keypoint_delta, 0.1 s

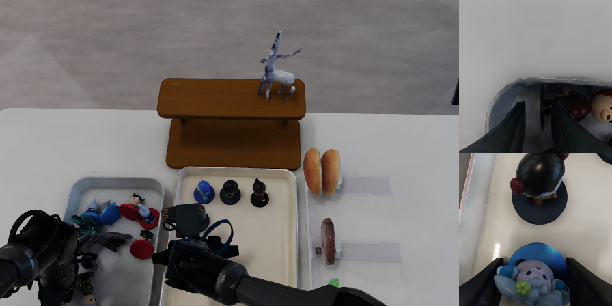R -98 849 307, -4 90 44, 100 0 9, 45. L -343 824 219, -26 96 -11, -1 11 99, 19. Camera 866, -4 85 53, 100 4 0

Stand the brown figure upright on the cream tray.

R500500500485501497516501500 L499500500503499485503504524
